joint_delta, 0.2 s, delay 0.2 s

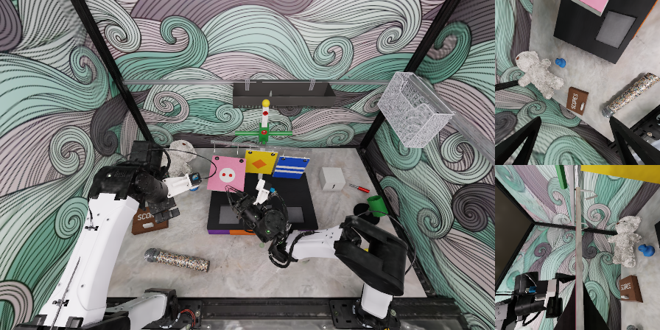R joints 58 110 51 72 17 81, 306 116 250, 72 65 23, 23 9 -97, 5. L joints -3 73 84 -77 -2 65, 272 295 260, 42 2 -91, -83 -38 -40, 96. Camera -55 59 792, 65 0 -76, 0 -100 0

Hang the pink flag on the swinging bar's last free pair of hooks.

R483514531505455501495 L505493493493505496501
